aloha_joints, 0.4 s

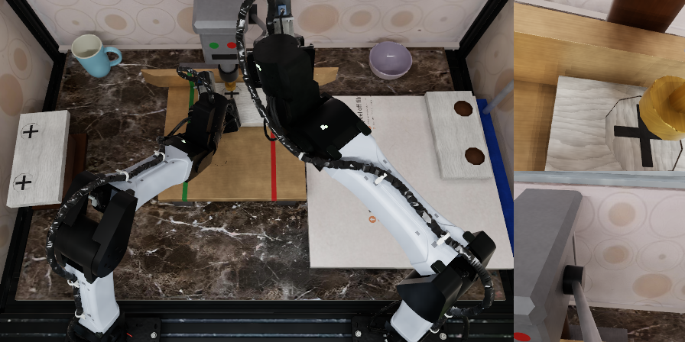R joints 42 104 111 -25 34 9, 460 -38 410, 96 8 -26, 9 -100 3, 32. L joints -28 117 74 10 -18 -28, 511 83 119, 84 -11 -52, 2 -97 24, 61. Camera -6 -15 942, 39 1 -92, 0 -100 -1
[-0.493, 2.042, 1.288, 0.166, -0.312, -0.489, 0.66, 0.730, 1.818, 1.932, -0.438, 0.597, 0.157, 0.34]

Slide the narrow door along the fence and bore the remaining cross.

[-0.490, 2.001, 1.243, 0.168, -0.307, -0.452, 0.64, 0.730, 1.818, 1.932, -0.438, 0.597, 0.157, 0.00]
